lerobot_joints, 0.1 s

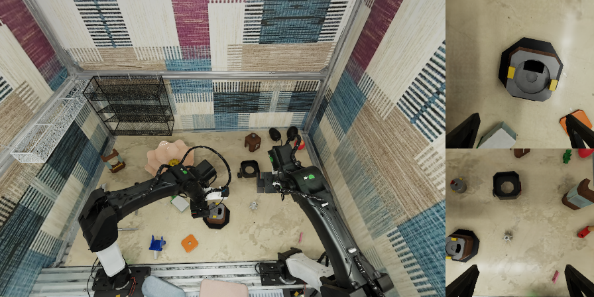R joints 19 62 78 -75 10 16, 239 -255 258, 51 0 -86, 0 -100 0, 93. L joints -51 103 83 -57 6 36, 236 -4 105, 6 -24 -97, -100 -6 -4, 93. Camera -132 -73 893, 64 -1 -77, -3 -100 -1
{"right_j1.pos": 19.1, "right_j2.pos": 62.2, "right_j3.pos": 77.7, "right_j4.pos": -74.7, "right_j5.pos": 9.7, "right_j6.pos": 15.6, "right_grip.pos": 100, "left_j1.pos": -50.7, "left_j2.pos": 103.2, "left_j3.pos": 83.4, "left_j4.pos": -56.8, "left_j5.pos": 5.9, "left_j6.pos": 36.2, "left_grip.pos": 100}

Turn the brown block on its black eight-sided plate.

{"right_j1.pos": 19.1, "right_j2.pos": 62.2, "right_j3.pos": 77.7, "right_j4.pos": -74.7, "right_j5.pos": 9.7, "right_j6.pos": 15.6, "right_grip.pos": 100, "left_j1.pos": -52.4, "left_j2.pos": 109.3, "left_j3.pos": 86.4, "left_j4.pos": -55.8, "left_j5.pos": 9.5, "left_j6.pos": 44.5, "left_grip.pos": 100}
